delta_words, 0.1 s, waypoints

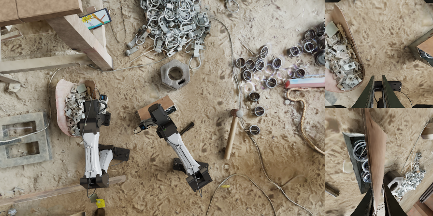R -24 1296 63, -18 91 38, -45 -42 79, 20. L -300 1272 44, 4 98 20, 98 0 -18, 18. Camera 1444, 0 100 6, 100 0 0

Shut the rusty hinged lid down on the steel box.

R right 24 down 50 near 46 tipaway 14 ccw 1 tipleft 8 close 1 L right 0 tipaway 0 open 1
